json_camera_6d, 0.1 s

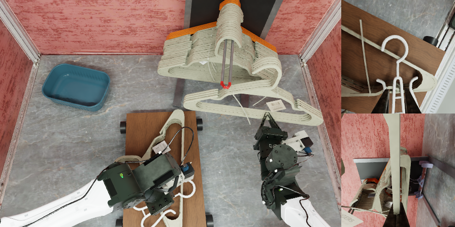R 287 10 786, 12 -83 54, -1 54 84, 4. L -11 224 738, 36 36 86, 46 74 -50, 23. Camera 913, 1 -45 -89
{"right": {"position": [0.287, 0.010, 0.786], "rotation": [0.992, 0.111, -0.055, -0.015, 0.544, 0.839], "gripper": 0.004}, "left": {"position": [-0.011, 0.224, 0.738], "rotation": [0.812, -0.574, -0.105, 0.457, 0.738, -0.497], "gripper": 0.023}}

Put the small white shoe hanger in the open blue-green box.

{"right": {"position": [0.289, -0.001, 0.768], "rotation": [0.987, 0.153, -0.047, -0.037, 0.501, 0.865], "gripper": 0.000}, "left": {"position": [-0.017, 0.233, 0.749], "rotation": [0.842, -0.539, -0.012, 0.483, 0.765, -0.426], "gripper": 0.023}}
